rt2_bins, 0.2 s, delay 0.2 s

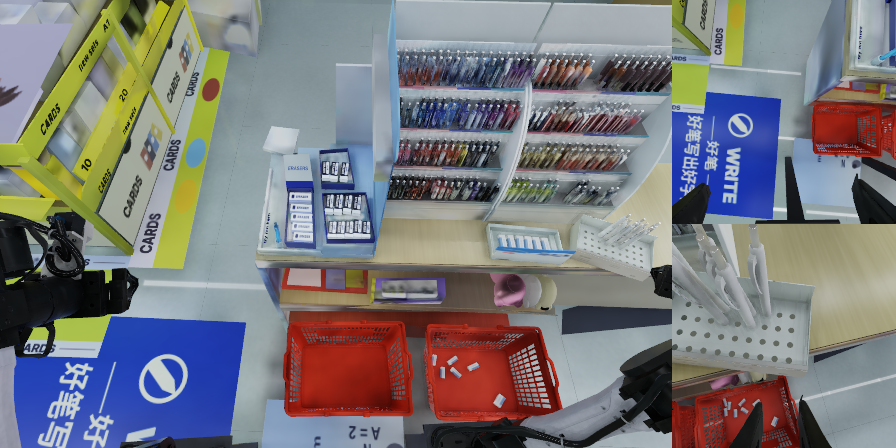R 322 -755 103, 64 -25 -73, -32 -95 4, 22. L 273 356 307, 49 -1 -87, 0 -100 1, 92. Camera 47 -8 871, 49 -3 -87, -5 -100 0

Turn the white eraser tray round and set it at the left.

0 128 152 123 135 137 141 191 128 128 128 128 128 128 0
